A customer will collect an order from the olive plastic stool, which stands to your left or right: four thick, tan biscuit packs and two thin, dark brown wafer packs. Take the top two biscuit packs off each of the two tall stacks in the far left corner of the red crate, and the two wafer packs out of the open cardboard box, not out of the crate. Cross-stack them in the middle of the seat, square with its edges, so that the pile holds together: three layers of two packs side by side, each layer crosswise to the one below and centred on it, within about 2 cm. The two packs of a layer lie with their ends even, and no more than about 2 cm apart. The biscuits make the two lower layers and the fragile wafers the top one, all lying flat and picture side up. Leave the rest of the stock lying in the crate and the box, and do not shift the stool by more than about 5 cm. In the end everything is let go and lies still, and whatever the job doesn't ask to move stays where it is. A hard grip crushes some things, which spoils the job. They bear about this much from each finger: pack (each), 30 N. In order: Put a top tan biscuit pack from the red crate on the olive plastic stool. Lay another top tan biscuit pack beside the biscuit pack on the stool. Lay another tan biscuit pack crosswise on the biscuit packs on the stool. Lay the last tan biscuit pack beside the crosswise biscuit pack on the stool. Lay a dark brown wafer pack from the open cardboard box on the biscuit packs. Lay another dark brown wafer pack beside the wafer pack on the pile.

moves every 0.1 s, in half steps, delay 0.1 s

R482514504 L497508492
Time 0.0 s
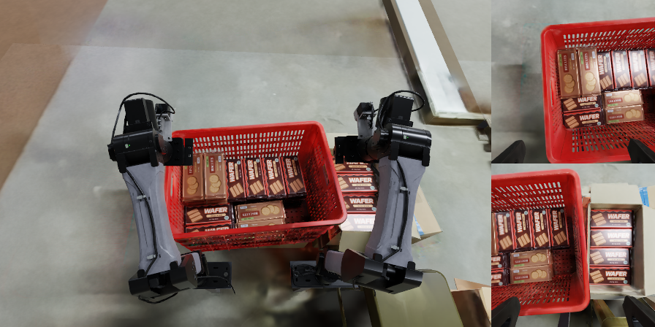C562 R574658342499589545600501500092 L452655341500587549600500501092

R465530510 L494514487498500500500
R444542517498500500500 L491520479
R436538518 L489512475500500502500
R440526522508506497500 L489506473
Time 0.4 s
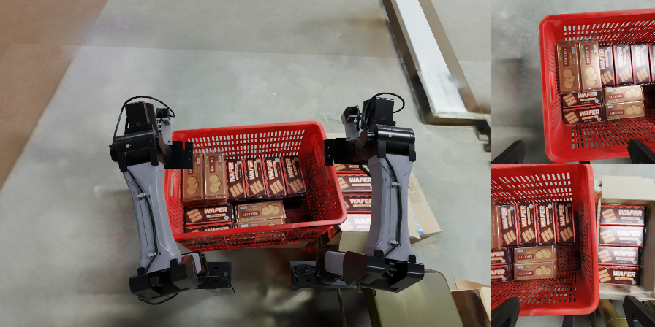C562 R565666344495591540600503505092 L450660339500589545600499503092

R442526521508510497500 L491508473504502501500
R442524523510510497500 L490514471502504500500
R441526526510510497500 L492518471502504500500
R460518521508512499500 L497508480504506499500
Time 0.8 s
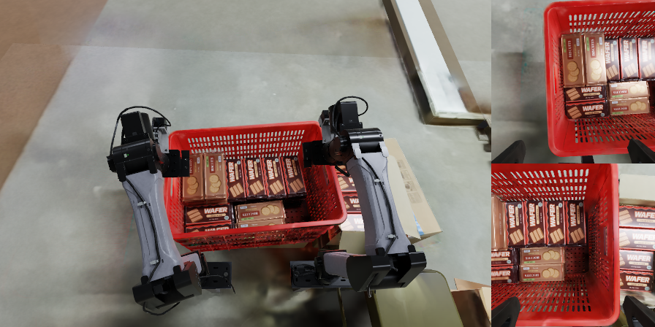C562 R553672347495591540600502507092 L447664335498590543600500504092

R461522525506512499500 L497510478504506499500
R455532528504512498500 L495512476504506499500
R439546530501508496500 L492522469502504498500
R455538524501508496500 L499514476
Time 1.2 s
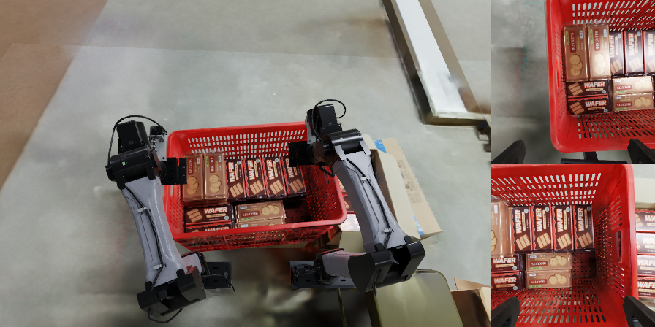C562 R543677350495591541600502506092 L445668330498591541600500505092

R457534526504510498500 L499512478502506500500
R453532528504510498500 L499514478502506500500
R439542530502508498500 L494522470
R453538524502506498500 L497516476502506498500
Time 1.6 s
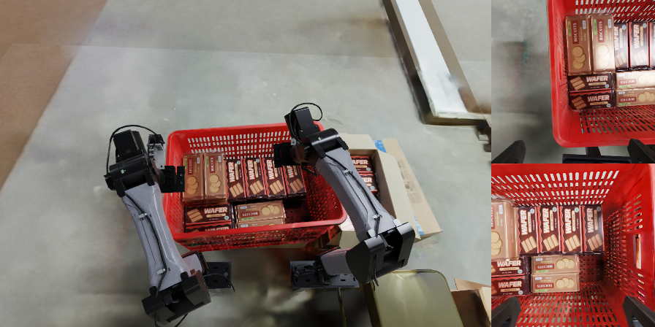C562 R534683353496591541600502506092 L444673326497592538600501505092

R457538524502508498500 L497512478504506498500
R453536524504508498500 L499512480504508498500
R437544528501506496500 L498520472502506498500
R453536524501506496500 L503514479502506498500
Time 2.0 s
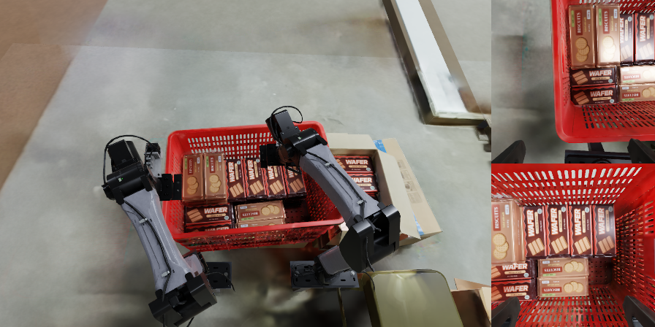C562 R525690355496592539600502506092 L441676322498593536600500506092

R453532526504508498500 L502510484504508499500
R450526533506508499500 L502510484504506499500
R434532535506506499500 L499514480502506498500
R445522531506504499500 L504508485504506498500
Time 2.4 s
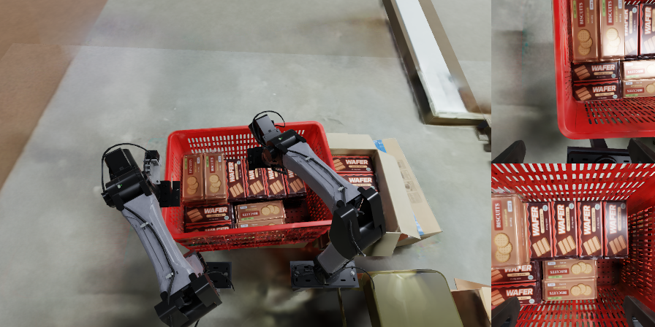C562 R516698357497593537600501506092 L440680319497594535600501505092

R447520531508506499500 L507500493504506498500
R446520535508506499500 L510496497506506497500
R432528539508506499500 L510494499506506497500
R447524531506504497500 L510494499506504497500
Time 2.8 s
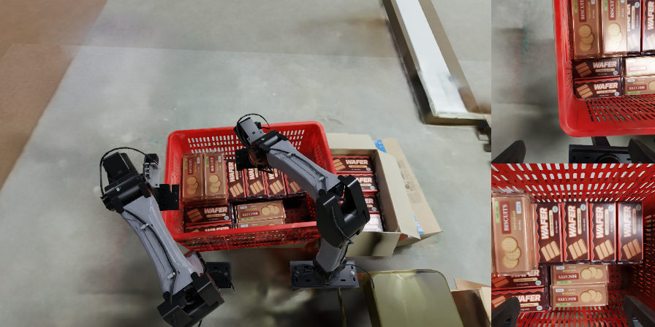C562 R506704361497593537600501506092 L439680318497594534600501504092

R449528529504504498495 L512494498506504497500
R445526529506504497495 L510494499504502498500
R434534535506504499492 L506498499
R447530525504504498494
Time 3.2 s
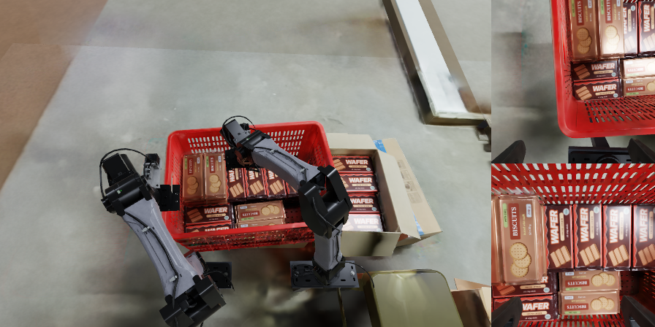C562 R497710364496593536600501507086 L440680318498593537600501503092

R451534524
R447534529504504498500
R438542532
R450534522
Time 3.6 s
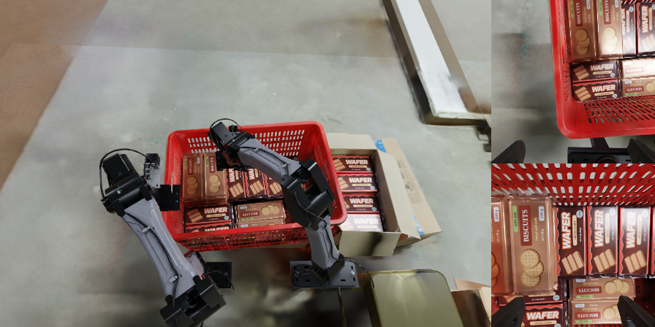C562 R488717367496593535600502507083 L441679318499593537600500503092

R452540520501502496500
R450542522
R441550528501502496500
R460546515499502494500
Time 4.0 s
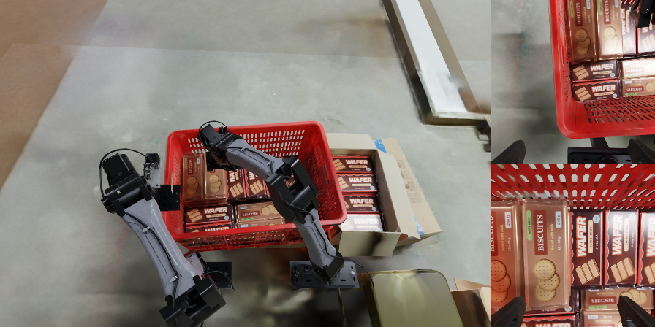C562 R479724370495593535600502508083 L441679318499593537600500503092

R463552513497502492500
R467554512497502492500
R463558513497502492500
R474560501495500491500
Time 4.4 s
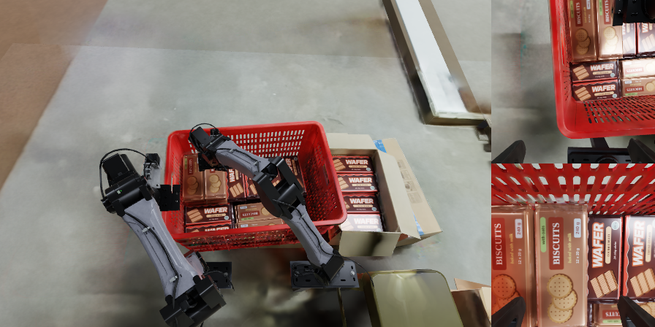C562 R471731374494593535600503509083 L441679318499593537600500503092

R487556496493500491500
R497546494495502493500
R501540494495502493500
R503536494495502495500
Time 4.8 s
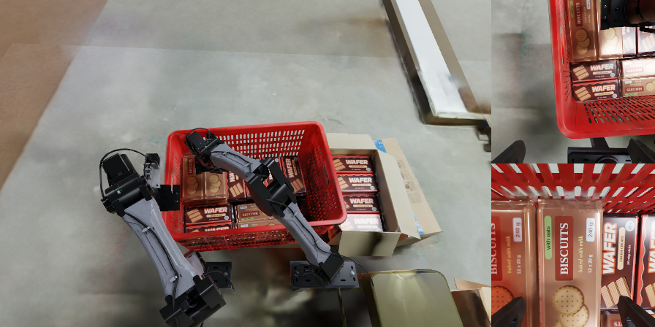C562 R469738374496594534600501509083 L441680318499593537600500503092

R501534496497502494500
R499532496
R498532498
R498534498
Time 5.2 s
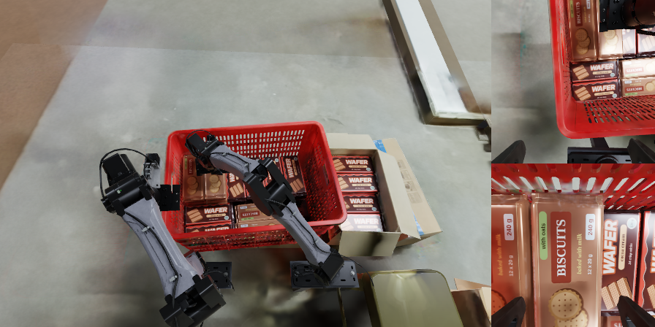C562 R469741374496594533600501509083 L441680318499593537600500503092

R498534496
R498528496
R499522496
R501518494
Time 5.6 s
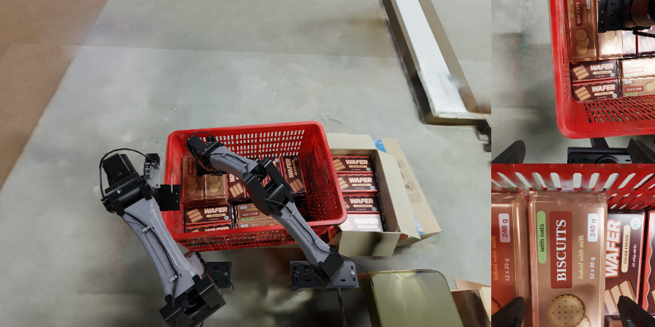C562 R469743374496594533600501509083 L441680318499593537600500503092

R501518494
R501518494
R501518494
R503516494
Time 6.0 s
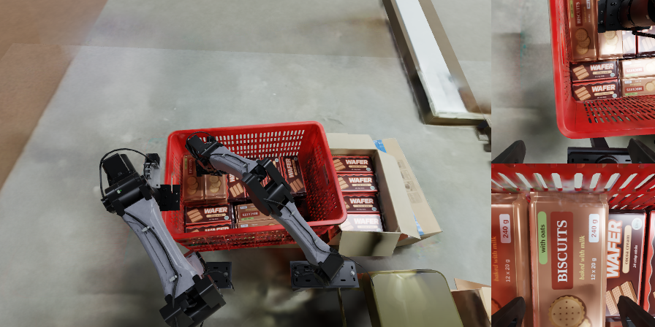C562 R468744374497594533600501509083 L441680318499593537600500503092

R502510498
hold
R502494504
R504494503
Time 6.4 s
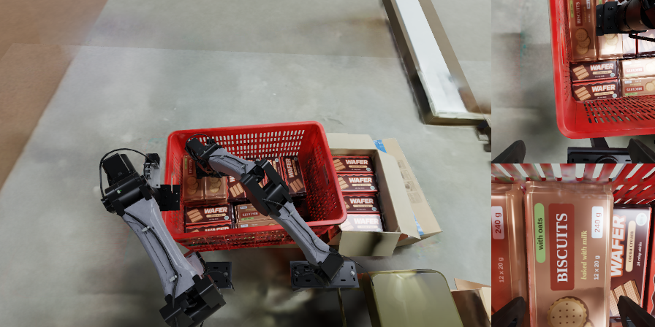C562 R468746373497595532600500509083 L441680318499593537600500503092

R506498499
R504498499
hold
R497508494498498498500
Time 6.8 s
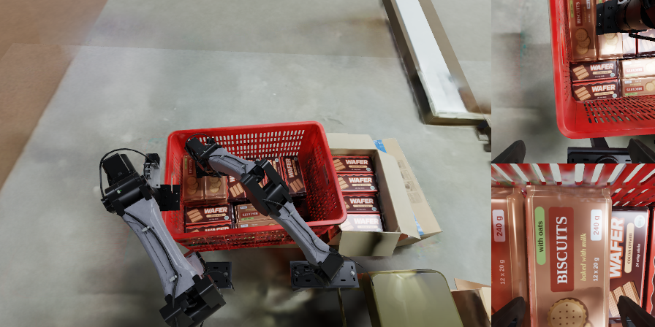C562 R468746373498594533600500509083 L441680318499593537600500503092

R493516491498496500500
R493530491
R497542488
R499554490
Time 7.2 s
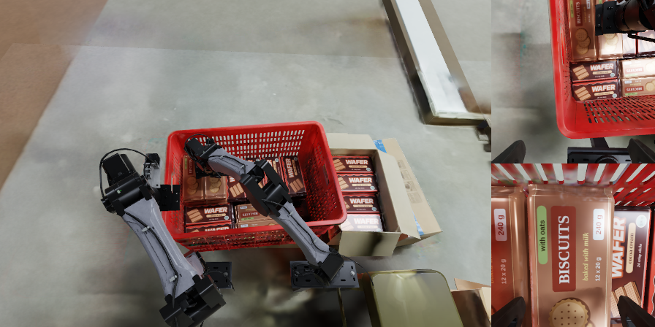C562 R467747373498594533600499509083 L441680318499593537600500503092

R501560492
R501558492
R501556492
R499546494
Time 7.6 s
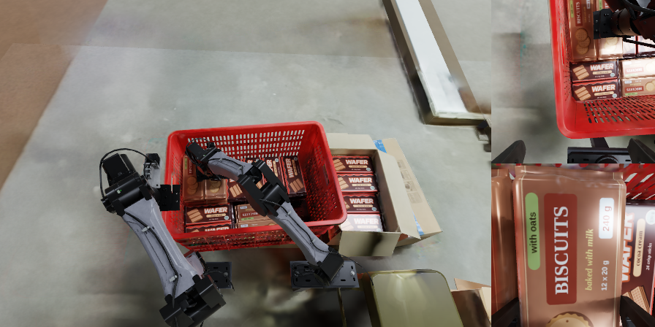C562 R468753372498595532600499509083 L441680318499593537600500503092

R498540496
R499530494
R499526494
R499524494498498500495
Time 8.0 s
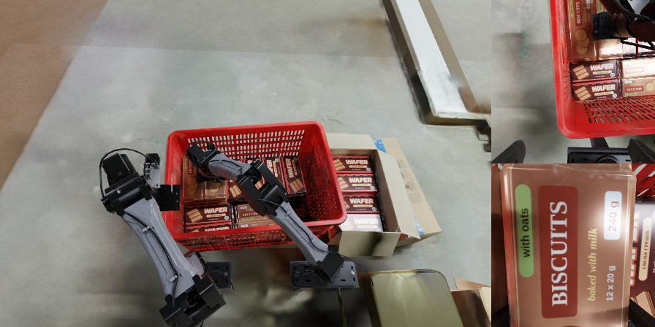C562 R468755373498595532600499509083 L441680318499593537600500503092

R499524494498498500495
R499522492498498500492
R499518494498498502492
R499512494498498500492
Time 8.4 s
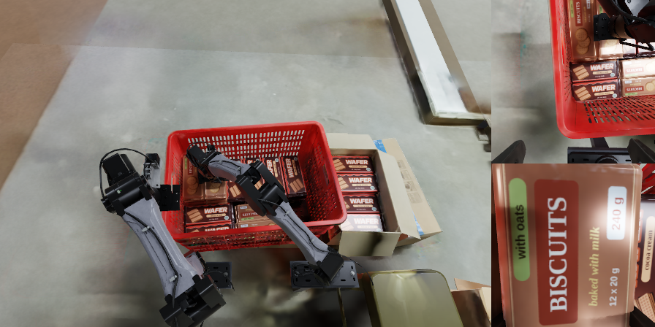C562 R467757373498595532600499509073 L441680318499593537600500503092

R501512494498498500492
R501512494498498500495
R501512494498498500495
R501494494498498500506
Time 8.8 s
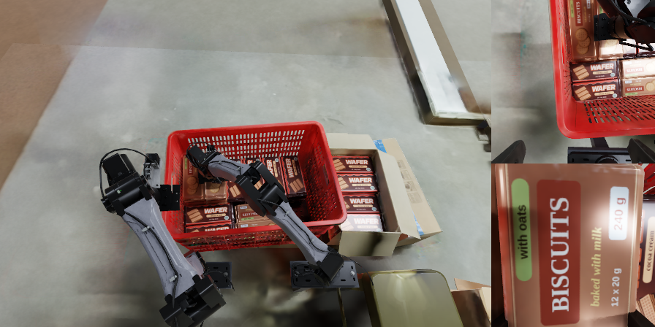C562 R467757373498595532600499509073 L441680318499593537600500503092

R501476494
R503460492
R503442490
R502426484
R501408478
R502380469
R500354468
R493350479505500507500
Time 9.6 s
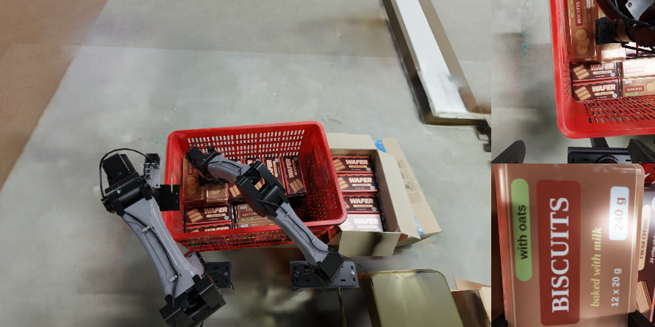C562 R469754367502596528599495511073 L441680318499593537600500503092

R499338494509504511500
R512340502509508509500
R527342505507512507500
R525368505507512505500
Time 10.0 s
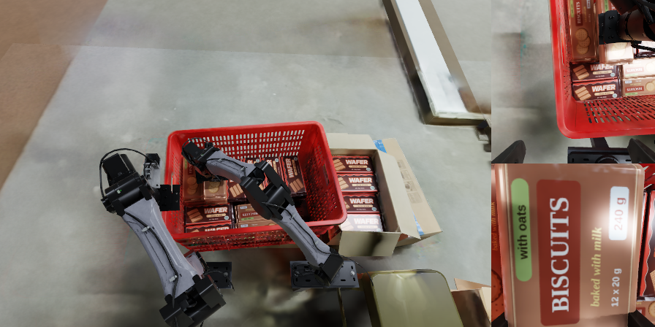C562 R469740366500596529599497510073 L441680318499593537600500503092

R533364504509512507500
R543356509511514507500
R556342509511518509500
R548360512513516506500
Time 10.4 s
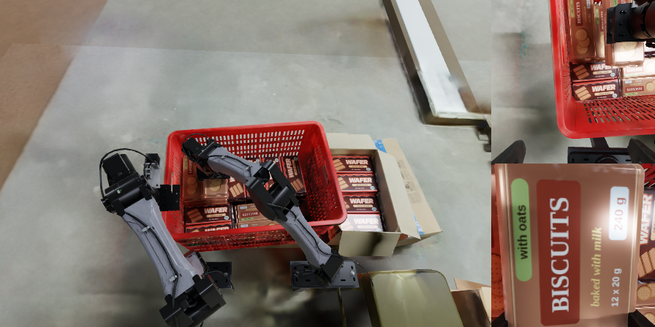C562 R472731364501596529600497506073 L441680318499593537600500503092

R540388511511512507500
R549400502510512503500
R563398490508514501500
R579378488508518503500
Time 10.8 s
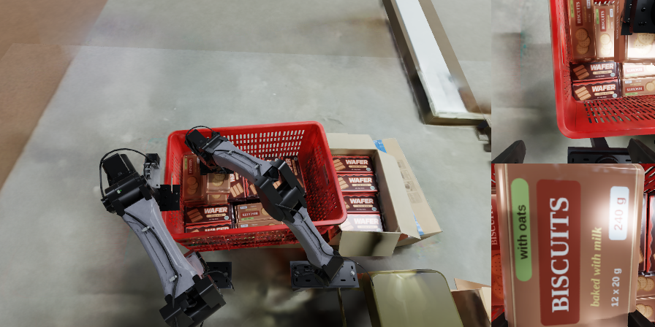C562 R477724363503596529600496502073 L441680318499593537600500503092

R566374500513516506500
R568372499515516506500
R574382493513516504500
R586390481510516503500
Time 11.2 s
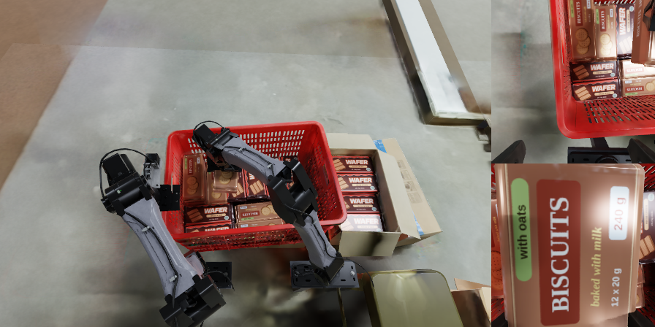C562 R485714362503595531600498496073 L441680318499593537600500503092

R575402485508514503500
R577400484510516503500
R580400480512516502500
R591402472510518503500
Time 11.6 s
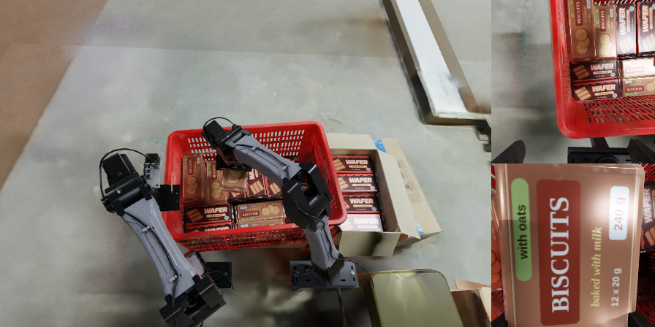C562 R494707360505595530600498491073 L441680318499593537600500503092

R578410478510514503500
R580410478512516502500
R583414473510516503500
R594416464510516501500
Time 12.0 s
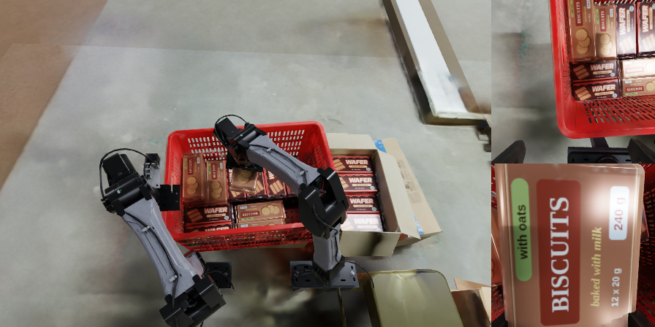C562 R504701356507595531599498485073 L441680318499593537600500503092

R579420472510514501500
R581422472510514503500
R585426467510514501500
R597428457508516501500
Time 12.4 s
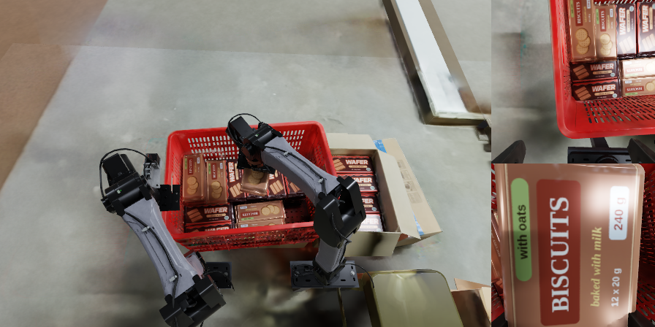C562 R514695352508595531598498479073 L441680318499593537600500503092

R580434466508514501500
R580434464508514501500
R584440459508514501500
R597440451508516499500
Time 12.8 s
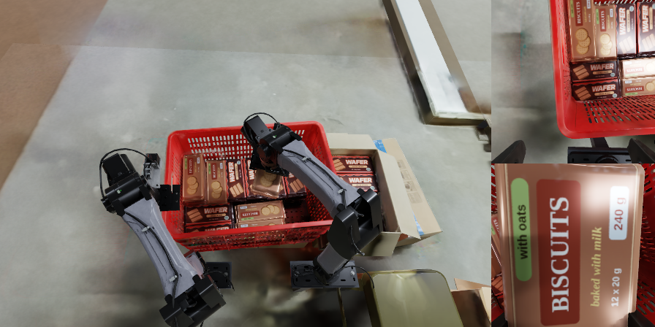C562 R524690348510594531596499473073 L441680318499593537600500503092

R581444457508512499500
R579442456508512499500
R581448454508510499500
R594450446506512497500
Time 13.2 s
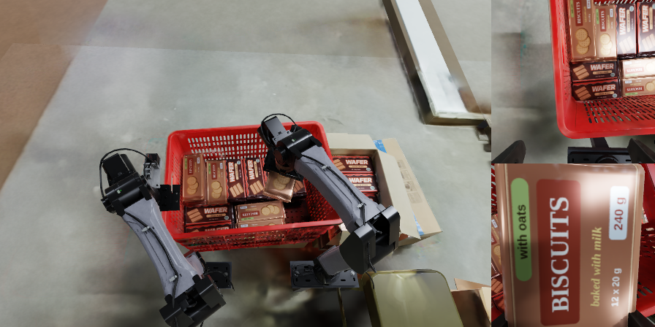C562 R534685344512594531594500466073 L441680318499593537600500503092

R579454452506508497500
R576454450506508497500
R578460448504508498500
R591462440504510498500
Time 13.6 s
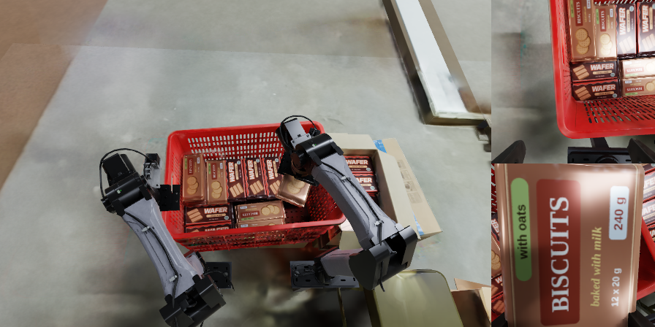C562 R545682339514594531591499459073 L441680318499593537600500503092

R572464447504506499500
R567464443504504499500
R567468441502504500500
R579470436502506500500
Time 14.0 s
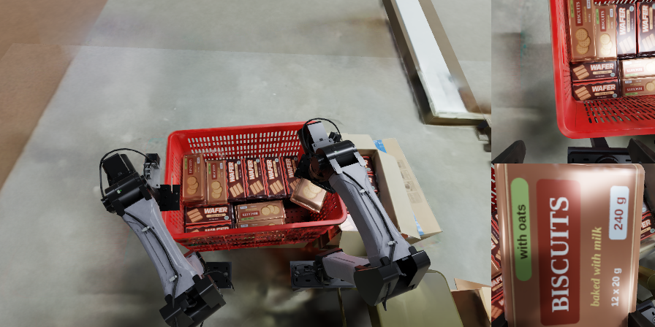C562 R556679333518594531588499453073 L441680318499593537600500503092

R559472444
R555474441504500501500
R557478440502502502500
R568478435502504504500
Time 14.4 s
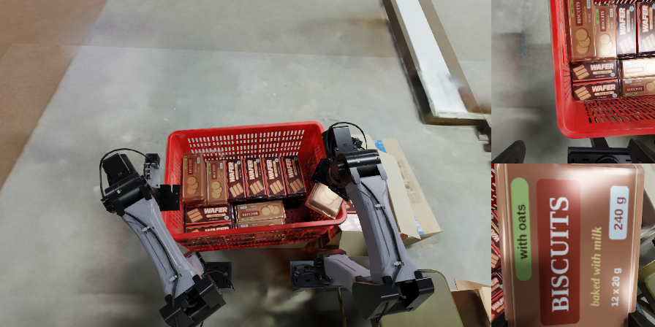C562 R568677327520594529585498447073 L441680318499593537600500503092

R552478445
R543480444504498501500
R545484442504498501500
R556484436504500503500
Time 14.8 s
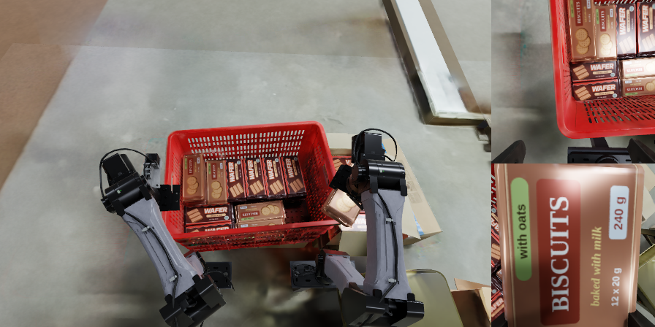C562 R579676320522594526580498440073 L441680318499593537600500503092

R540484447506498501500
R532484452506492501500 L505506505
R532486452508492501500 L508512513501500504500
R550486445508498501500 L510518517
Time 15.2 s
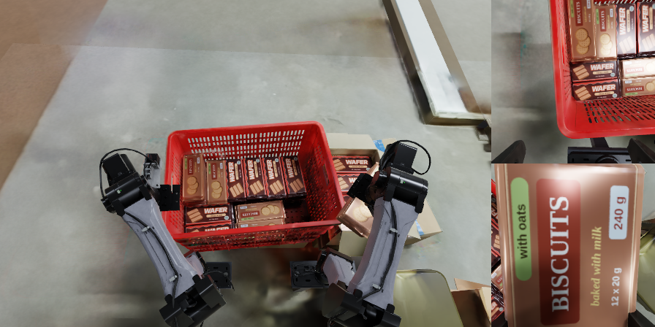C562 R589675312523595524575498434073 L441680318499593536600500503092

R531486458508494497500 L506514517
R525486463510490497500 L502510530505494507500
R530488464510490499500 L505508542505494511500
R547488454512498498500 L511514553505494511500
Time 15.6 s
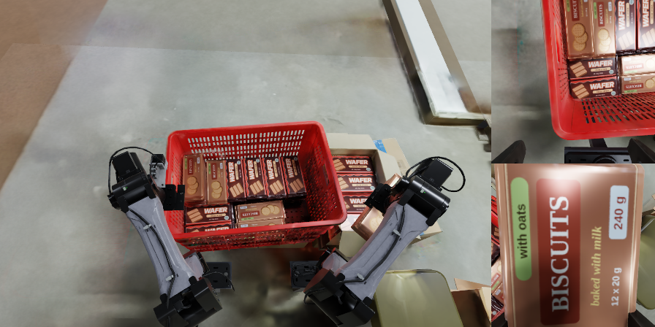C562 R599675304524595521570498429073 L444683320499594533600501501092

R532488470510494497500 L502510544505492509500
R531490478511490495500 L500512550507488509500
R539490477511492495500 L505514558507488509500
R556490465513500492500 L515518569507490509500
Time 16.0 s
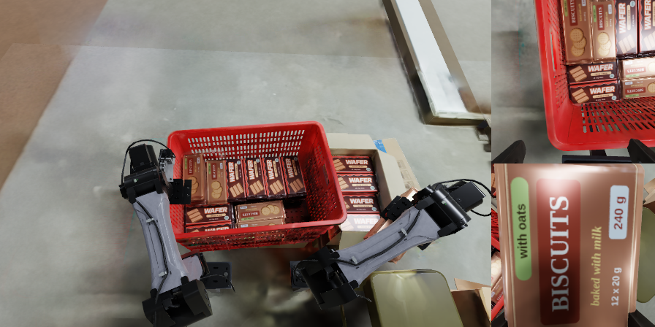C562 R606677295523596518566499425073 L447686325496594532600504501092

R546488480511496491500 L505514558507490509500
R550484484512496486500 L504514560507488509500
R554484479514498484500 L506514564509488509500
R566486465514504484500 L513518573507490509500
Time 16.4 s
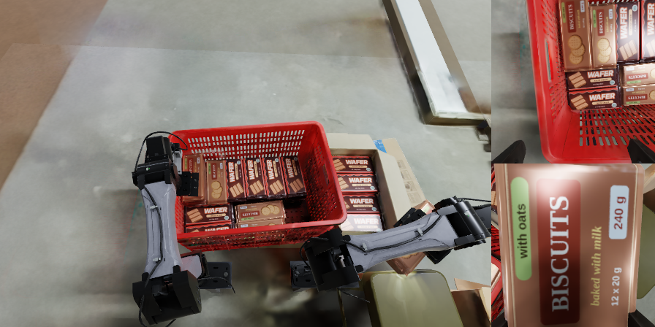C562 R614680288521596517561501421073 L450689332493595531600507502092

R556482477512500482500 L506510562509492509500
R556484481512500482500 L504510564511492509500
R559484474512502480500 L505508570513492510500
R570488463512506482500 L512514579511492511500
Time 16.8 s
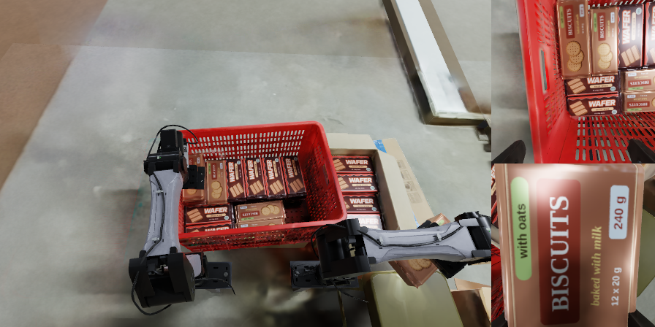C562 R621683280521596516556501417073 L452694339490595529599510504092

R559482472510504481500 L509508567513492508500
R559484474509504479500 L505504570515492508500
R563484470509506477500 L505502574517492508500
R569492457509510479500 L511512583515494510500
